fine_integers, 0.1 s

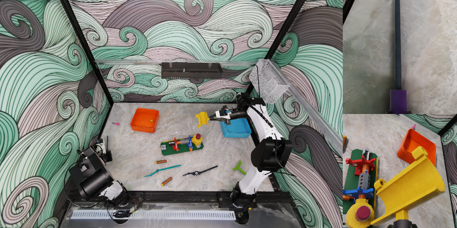R 356 -174 275, 12 88 -46, 88 12 46, 16. L 259 477 15, 66 17 -74, 25 -97 0, 13. Camera -135 54 887, 65 0 -76, 1 -100 1
35647,-17420,27510,-12971,-19731,-12883,1570,25907,47729,1456,-28235,-3599,-11026,1330

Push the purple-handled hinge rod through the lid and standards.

35661,-17424,27520,-12976,-19744,-12874,0,25905,47705,1451,-28234,-3599,-11031,0
